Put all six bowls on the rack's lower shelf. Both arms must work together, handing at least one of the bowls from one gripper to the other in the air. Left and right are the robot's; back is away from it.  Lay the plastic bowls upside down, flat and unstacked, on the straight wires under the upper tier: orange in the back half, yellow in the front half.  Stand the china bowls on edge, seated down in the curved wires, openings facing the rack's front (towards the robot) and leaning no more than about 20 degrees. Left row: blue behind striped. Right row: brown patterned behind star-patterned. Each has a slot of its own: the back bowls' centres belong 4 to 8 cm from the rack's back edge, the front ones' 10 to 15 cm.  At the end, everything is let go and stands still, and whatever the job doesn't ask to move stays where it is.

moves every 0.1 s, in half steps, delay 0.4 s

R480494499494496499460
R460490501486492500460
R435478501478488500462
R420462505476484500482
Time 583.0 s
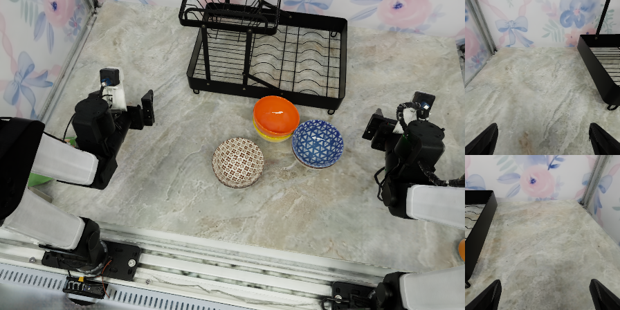C565 R603659346535533588594491467094 L443659364507527596600504491093

R431468501476488500491
R434484491468490501500
R433498485462490500500
R431492485464488500500
R426486484465488500500
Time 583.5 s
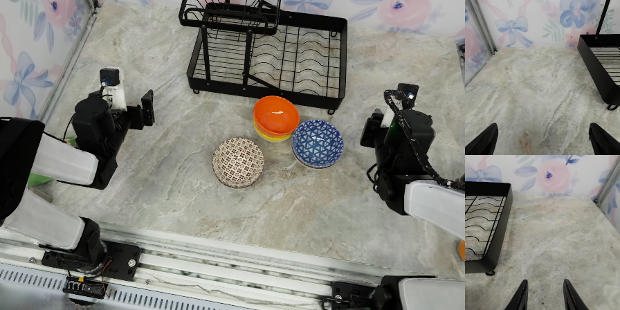C565 R590655348526542587597487478037 L443659364507527596600504491093

R426486482465488500500
R430486481467490499500
R430492481465490498500
R428504480461490496500
R431512477461490496500
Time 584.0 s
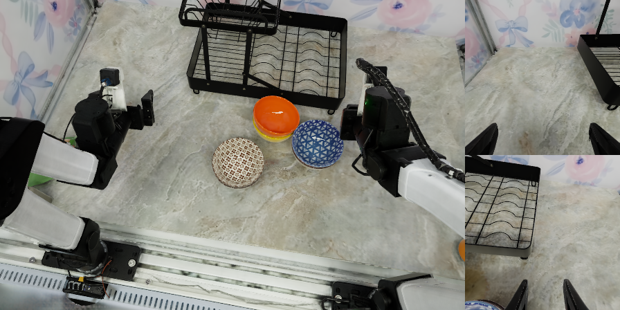C565 R574653347516559579598484491037 L443659364507527596600504491093

R429510475461488496500
R429506475461488496500
R429504477463488498500
R425504474463486498500
R422508470459484499500
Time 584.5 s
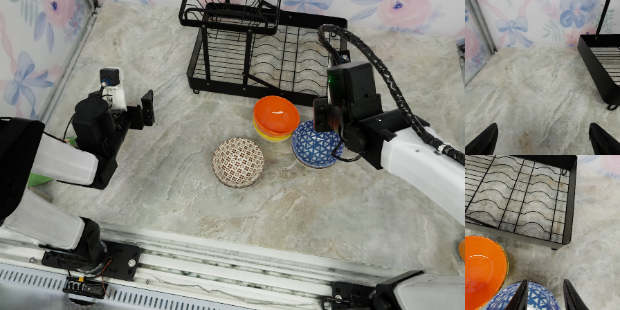C565 R558650347509573568598483505037 L443659364507527596600504491093

R426508472461484498500
R424510470459484499500
R428512467459484497500
R432512469461486496500
R456512467469490497500
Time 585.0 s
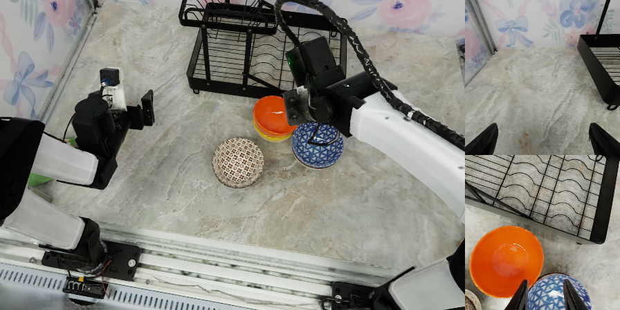C565 R541648347503584554597485518037 L443659364507527596600504491093

R468516467471492497500
R475516472475492496500
R468514481477492498500
R470516479479492497500
R476514478479494497500
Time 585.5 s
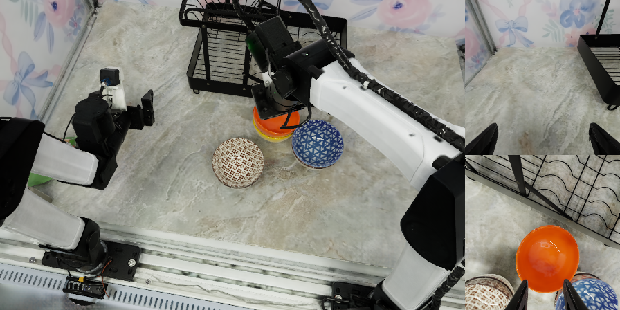C565 R529649346499592540595488529037 L443659364507527596600504491093

R480510479481494497500
R481508481483494497500
R483510481483494497500
R482510479483494497500
R487510480485496496500
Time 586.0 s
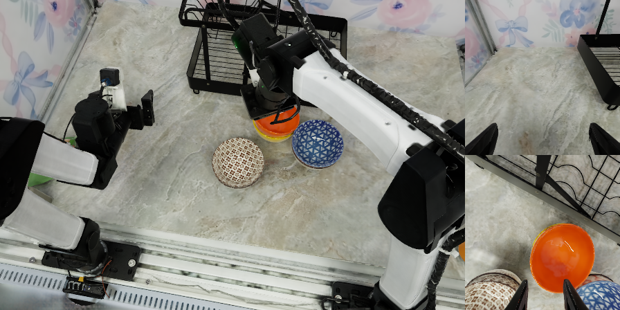C565 R523651346498595532594490533037 L443659364507527596600504491093

R492508479488496498500
R498506478489498498500
R499506480491498497500
R499504482491498497500
R499504482491498497500
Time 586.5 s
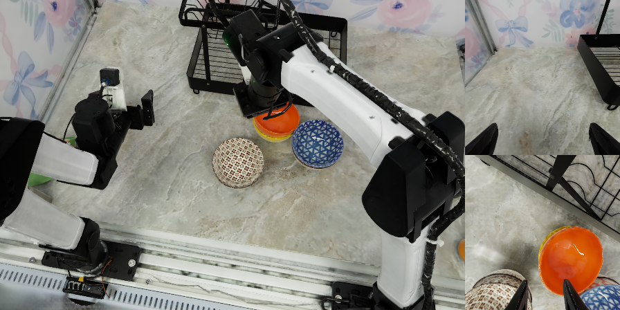C565 R520652346498596528593491535037 L443659364507527596600504491093

R500504486493498497500
R500504490
R501502496
R500502498
hold
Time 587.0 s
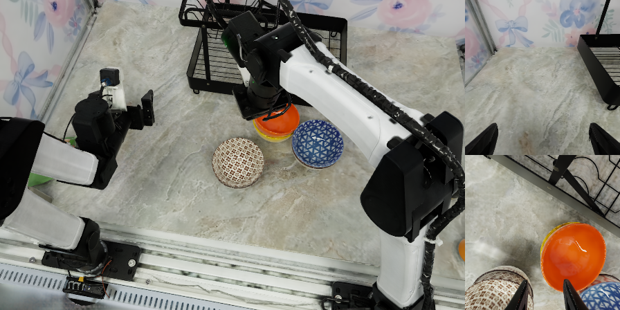C565 R520652344499597526593491536037 L443659364507527596600504491093

hold
hold
hold
R497524505 L508496497497502494500
R495548507 L517492493496504488500
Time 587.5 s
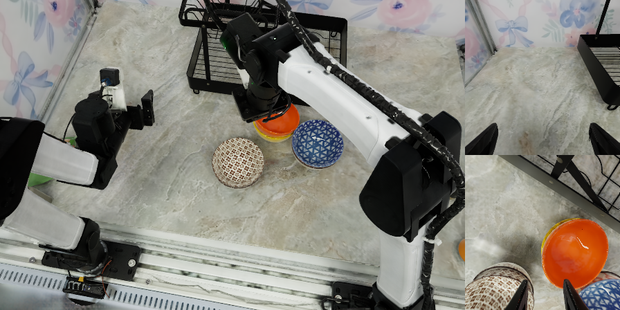C565 R521652344499597524593491537037 L443659364507527596600504491093

R495566509500500502500 L527484489492506479500
R494572511 L538478486491508473500
R492558515 L546478484487510468500
R493544519505500505500 L550480484484510464500
R497528517505500505485 L552482483481512461500
R498516512505500503486 L552482481481512461500
R502510510502500502471 L553482479481512459500
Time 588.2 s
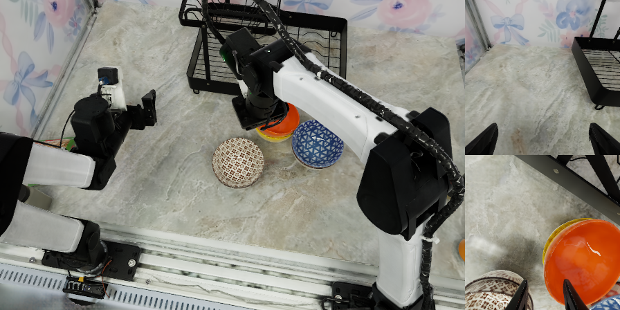C565 R520662344500597523592491537037 L447657361513529595599493489093

R503510506502500500478 L555478479481512459500
R505510505500500500492 L555474479483512458500
R507510505 L555470479483512458500
R505510503 L555470479483512458500
R502508502 L555466479485512458500
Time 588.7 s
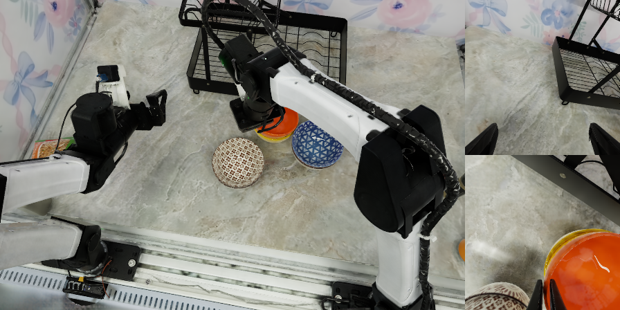C565 R519664345498597525593492537004 L456653357527534590594469484093

R502486500 L555464479485512458500
R502464500 L555462479485512458500
R501436496503500504497 L552462483487510460500
R501406494505500507497 L546462486490508463500
R504396489508500509497 L540464487490508467500
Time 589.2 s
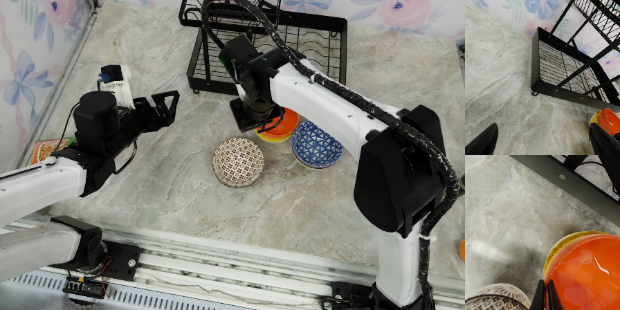C565 R519664345498597525593492537004 L465650352542535584582445482093

R505382483516502522497 L544458487492508465500
R504370477526504534497 L548452484491510461500
R502376475532506545497 L554448483491512459500
R495392485535508551497 L556442483492512455500
R485414496537510555497 L556436483494510454500
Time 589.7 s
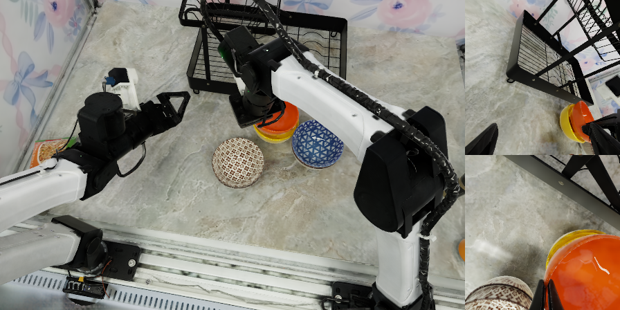C565 R518658345496597525593494537004 L472648348553533578568428485093

R480428501538510557497 L558434484494510452500
R476426504538510561497 L554436483494510452500
R473412509543510564497 L554438483494510452500
R472402513545510565497 L554442483492510453500
R470398513548510567497 L554446481490512453500
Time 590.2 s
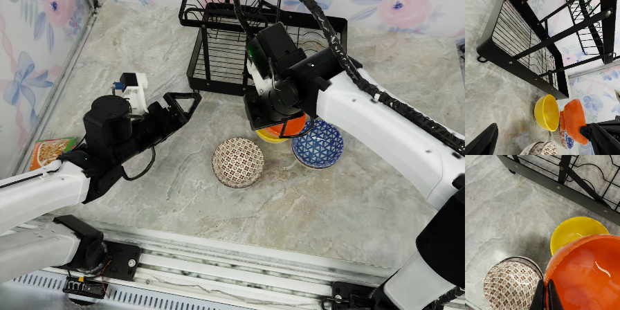C565 R521648337476589538593511534004 L482644344564528571549413490093

R470396513548508567497 L552448481490510453500
R472394513548508567497 L551448479492510453500
R473388511548508567497 L551448479492510453500
R475384510548508567497 L547450480492508455500
R478388514542506556497 L531454489496504464500
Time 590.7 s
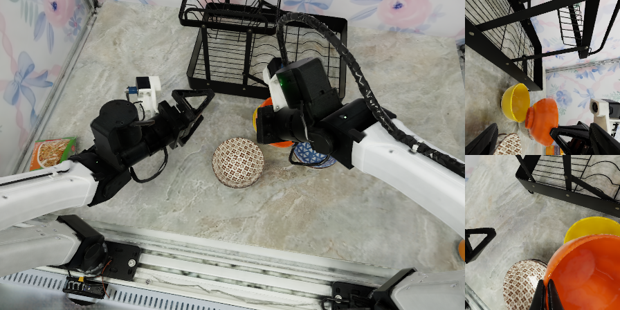C565 R519645333455572552589533531004 L491639340574516565525403496093

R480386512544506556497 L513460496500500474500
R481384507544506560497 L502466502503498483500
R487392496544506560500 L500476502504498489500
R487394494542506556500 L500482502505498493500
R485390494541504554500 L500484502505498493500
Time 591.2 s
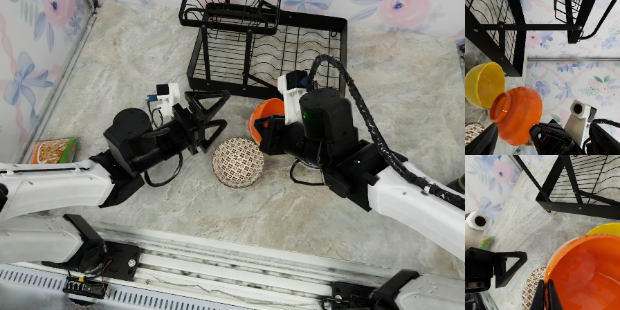C565 R517641333442549565579551533000 L500635336581505559504400502093

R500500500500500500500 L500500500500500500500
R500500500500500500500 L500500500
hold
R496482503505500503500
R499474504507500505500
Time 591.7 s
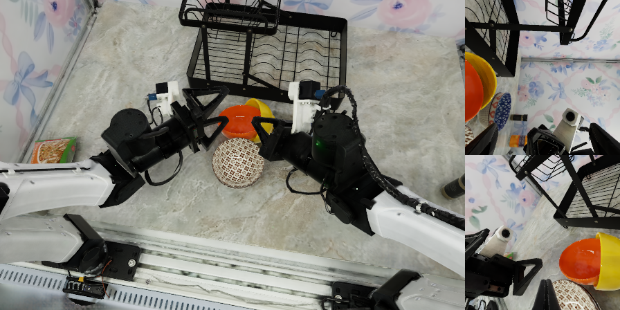C565 R516638331436528571568563537000 L500633336580501560500400502093

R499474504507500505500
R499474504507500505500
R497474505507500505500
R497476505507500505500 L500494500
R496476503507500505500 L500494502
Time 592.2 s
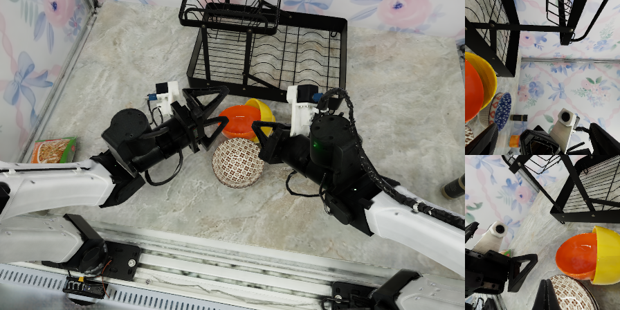C565 R516641330436533570570562535000 L500633336580503560501400503093

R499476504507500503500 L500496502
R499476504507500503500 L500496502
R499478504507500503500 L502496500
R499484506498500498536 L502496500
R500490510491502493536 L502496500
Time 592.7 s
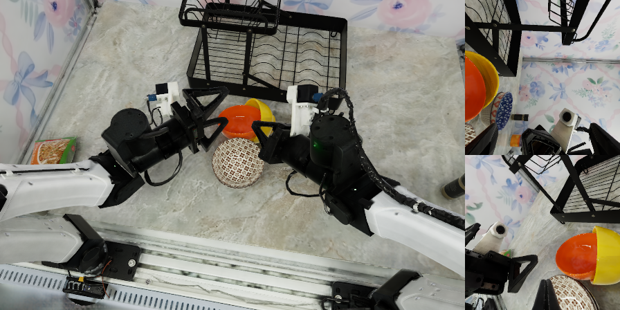C565 R516641330436533570570562535000 L500633336580503560502400503093

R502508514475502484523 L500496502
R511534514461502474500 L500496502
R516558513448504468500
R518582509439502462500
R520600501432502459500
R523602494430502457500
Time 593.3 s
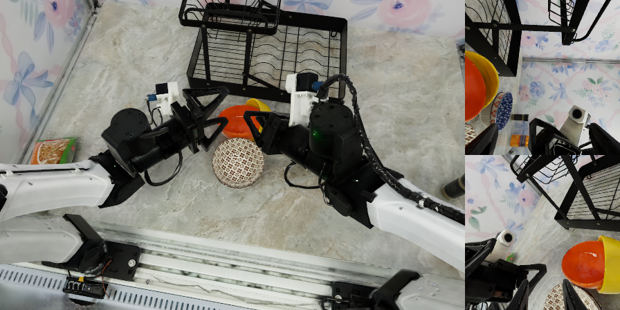C565 R515634334437534570571562533036 L500633336580503560502400503093

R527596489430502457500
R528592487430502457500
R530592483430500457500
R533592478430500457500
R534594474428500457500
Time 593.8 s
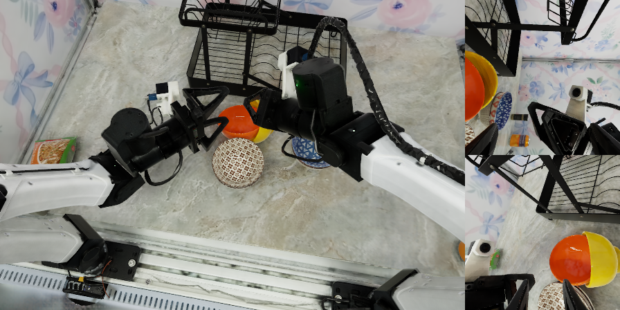C565 R516638341448562558582556514036 L500633336580503559502400503093

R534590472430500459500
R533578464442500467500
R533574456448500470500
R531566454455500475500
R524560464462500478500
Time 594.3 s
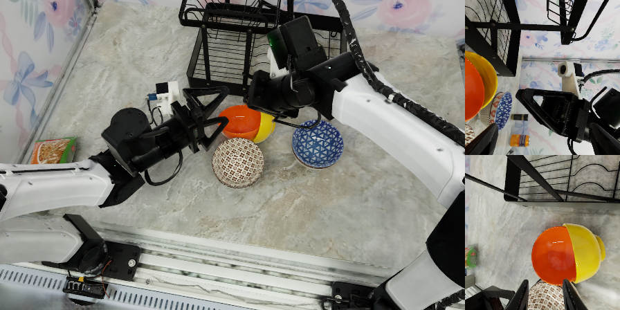C565 R517646346462585537591541498036 L500633336581503559502400502093

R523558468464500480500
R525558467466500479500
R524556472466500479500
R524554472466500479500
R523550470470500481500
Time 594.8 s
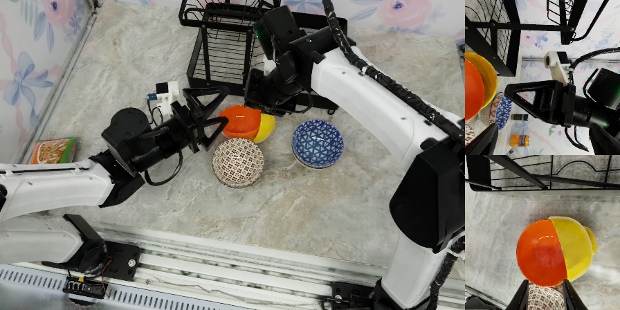C565 R518652346470593522594532492036 L500633336581503559502400502093

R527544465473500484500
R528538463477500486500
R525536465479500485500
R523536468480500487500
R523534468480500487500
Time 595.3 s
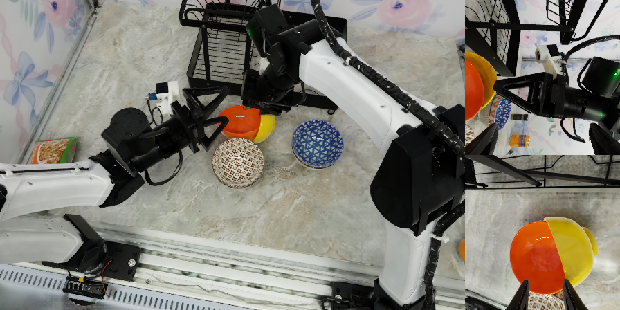C565 R518655346474595516595528489036 L500633336581503559501400502093

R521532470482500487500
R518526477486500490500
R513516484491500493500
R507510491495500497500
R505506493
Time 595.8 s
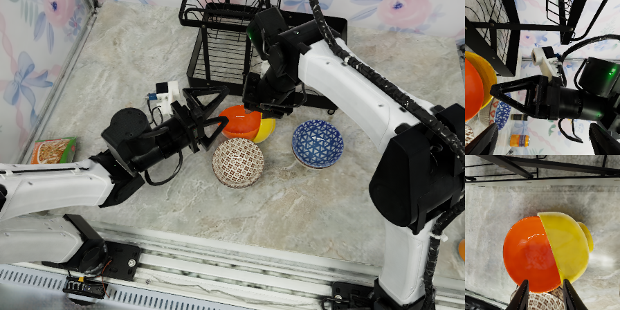C565 R519657344477597511596524488036 L500633336581503559501400502093

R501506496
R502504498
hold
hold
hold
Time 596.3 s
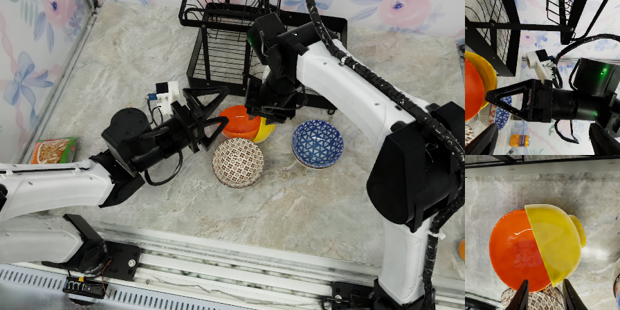C565 R521659342480598507597521487036 L500633336581503559502400502093

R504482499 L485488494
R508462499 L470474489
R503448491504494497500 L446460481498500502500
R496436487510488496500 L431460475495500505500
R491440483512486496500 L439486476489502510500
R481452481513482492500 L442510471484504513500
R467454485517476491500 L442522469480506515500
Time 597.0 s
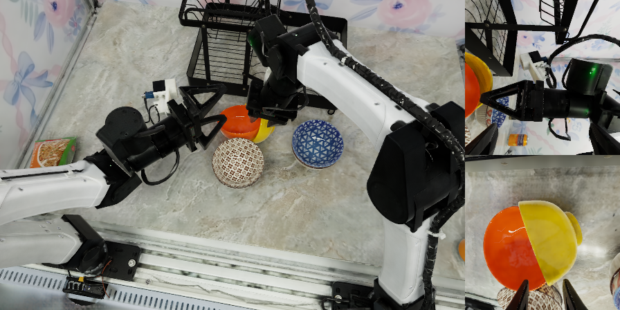C565 R522658341481598506597520487036 L496626335580498560499400499093

R460454492521474492500 L438514466482504513500
R459466499521472492500 L434506458486506511500
R460478503520472488500 L436508456485508509500
R461484507520474488500 L438512458483508509500
R457492511518472487500 L441512453483510507500
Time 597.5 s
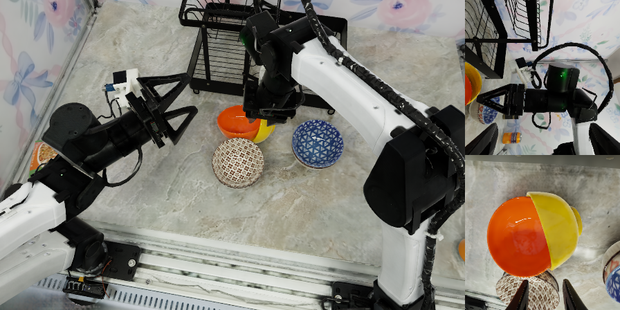C565 R519654339486599508599515499036 L481617331579497562499400496093

R459502511516472487500 L445510450483512505500
R462502512516474487500 L449510450484514503500
R471498509513482492500 L470514456484516501500
R464494512517478491500 L498518464484518499500
R460494515517476491500 L513518471486518498500
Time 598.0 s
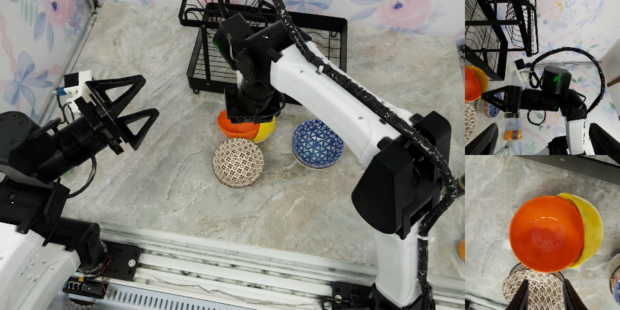C565 R512653339491598515598507517036 L465611325576497565501400495093

R456498515518476489500 L511516480489512498500
R465496512513482494500 L506512487492506499500
R471496511513484494500 L505510491492504499500
R476490512513486496500 L503512493492502499500
R472490513513486496500 L500510498494500499500
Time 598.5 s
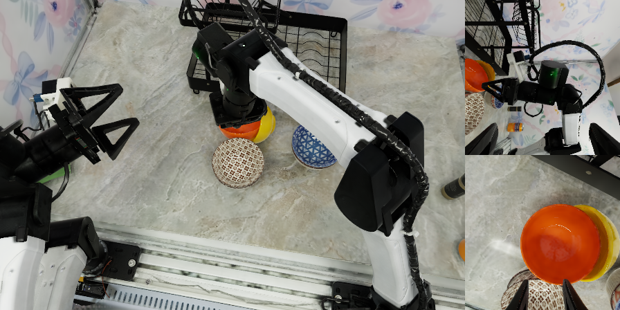C565 R506655340496598520595498531036 L461611320579500561502400498093

R467492512513486496500 L500506498
R467494512512486496500 L500504500
R469494509512488496500
R475492510510490498500
R483488507508494499500
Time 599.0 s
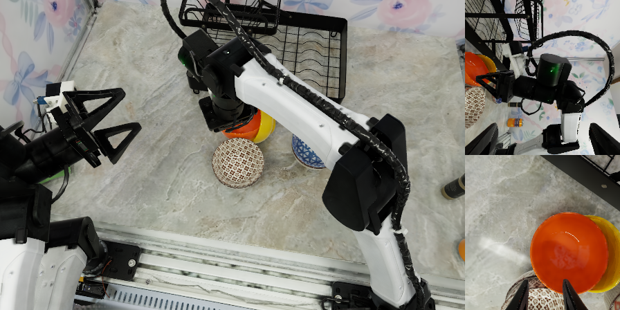C565 R503657341499597523591492540036 L462612319580501560502400500093

R487486506508496501500
R487486506506498501500
R488488504506498501500
R487488504507498503500
R490492502
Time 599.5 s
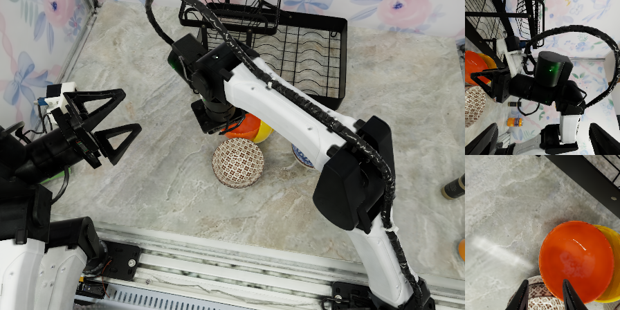C565 R501658341500597526589488544036 L462612319580502560501400501093

R492492501
R495492505
R497494505
R498494502
R498494500
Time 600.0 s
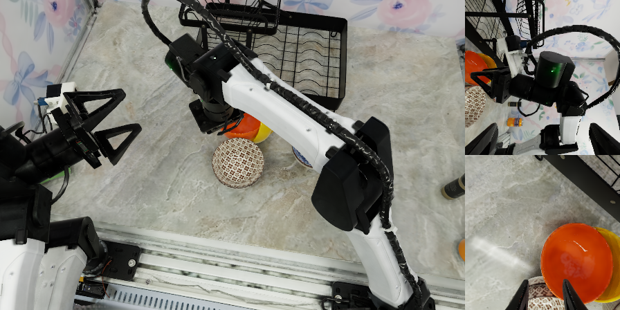C565 R499657341500596527588487545036 L462612319580502560501400501093

R500494500
R502496500
R502496498
R502496498
R502496498
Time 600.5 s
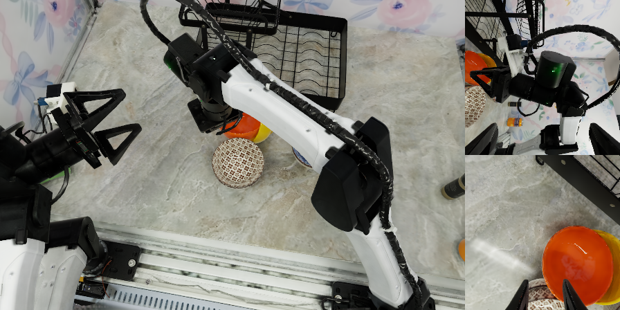C565 R499657342499596529588488545036 L462612319580502560501400501093

R502494498
R502494500
R502494498
R502494498
R502494500
R500494500
R500494500
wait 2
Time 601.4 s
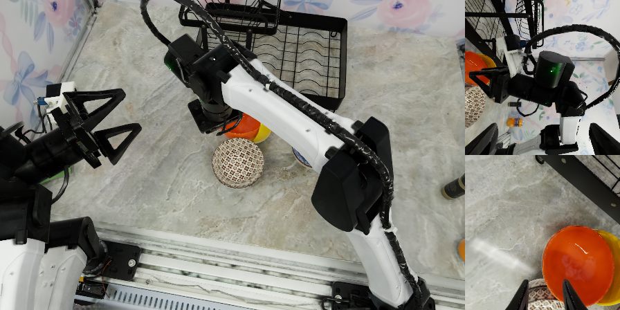C565 R499657342499596528588487545036 L462612319580502560502400500093

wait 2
R500524500500500498500
R500548500499500496500
R500564502501500494500
R497564509
R492552515
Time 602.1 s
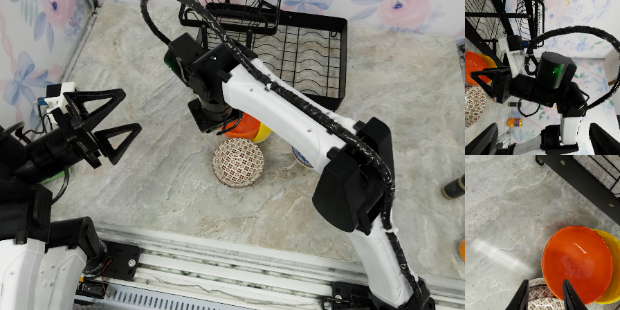C565 R499657342499596529588488545036 L461612319580502560502400501093

R491546518
R492536515504498499487
R496532511502498498487
R499528508500498498493
R501528506
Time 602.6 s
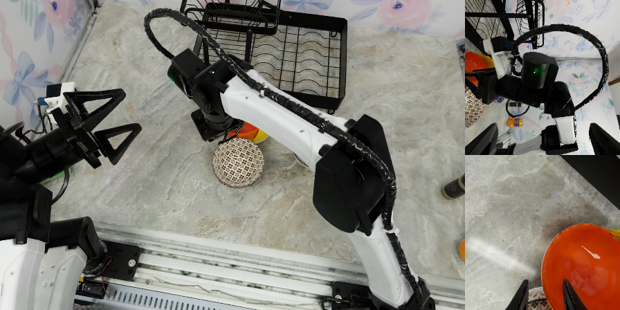C565 R500665342501596528588486545036 L461612319580502560502400501093

R503528504
R503528504
R503526504497500496477
R502524502497500496477
R502524500497500496493
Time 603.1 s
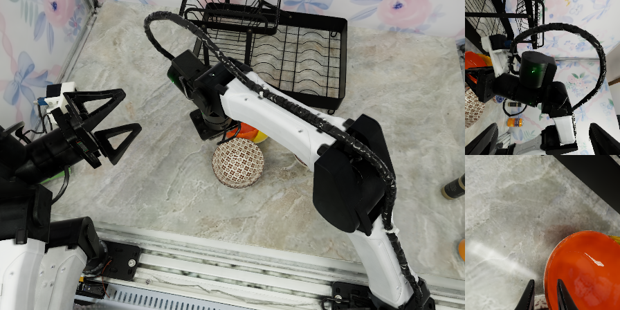C565 R499666343499595530588486545023 L461612319580502560502400501093

R504520497495500497500
R504520497
R503518495
R501518494
R501518494
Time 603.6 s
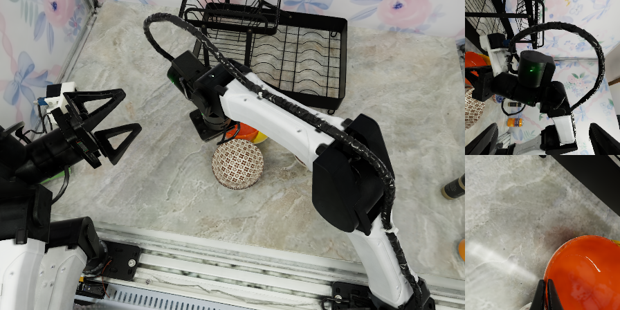C565 R499667343499595531588486546004 L461612319580502560502400501093

R503516493
R503516493
R491502495493502497497
R480490499494502499497
R468476501
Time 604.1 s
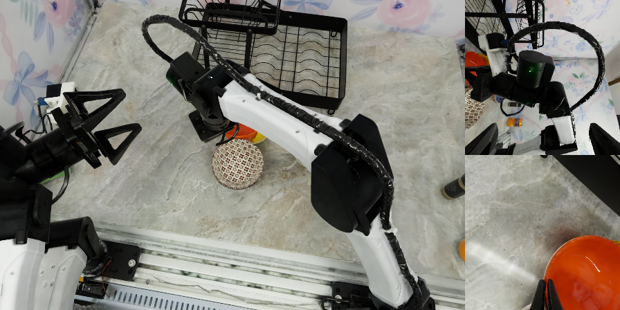C565 R498667343500595532587485546004 L461612319580502560502400501093

R464458500
R455436499504502510497
R449418496511500516498
R460416492514502522498
R467418495515504528498
R477420498517508532497
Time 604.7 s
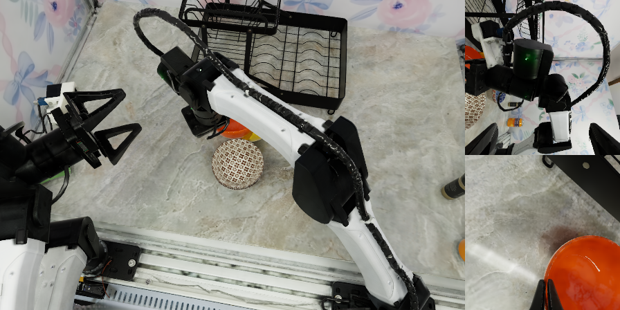C565 R492666347501595531588485546004 L461612319580502560502400501093

R478398502523508539497
R473382511527506538498
R468382515526504536498
R470400515521504529498
R479422508514502522497
